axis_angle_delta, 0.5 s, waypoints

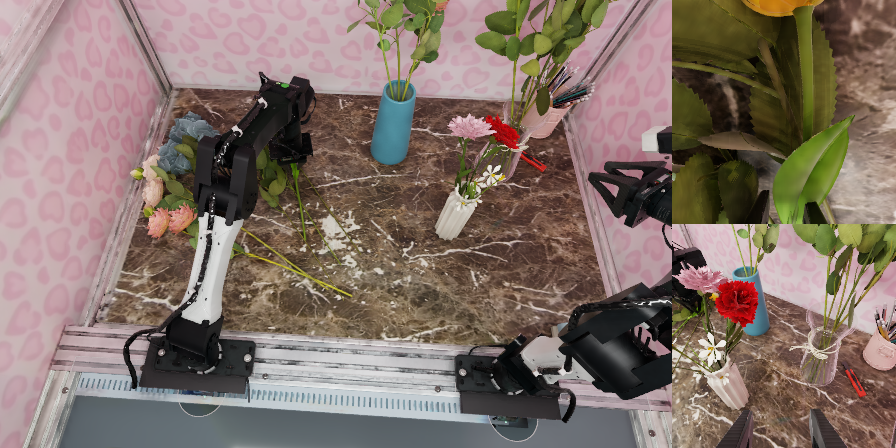R 281 -390 317, 75 54 -38, 58 -82 -2, 37. L 468 177 24, 0 3 -100, 23 -97 -3, 21. Camera -122 28 871, 46 3 -89, 6 -100 0

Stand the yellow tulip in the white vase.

right position: 0.0 0.0 0.0; rotation: -0.66 -0.75 0.01 0.1; gripper: 3.7
left position: 0.5 -0.2 0.0; rotation: -0.21 -0.96 -0.20 2.5; gripper: 2.2
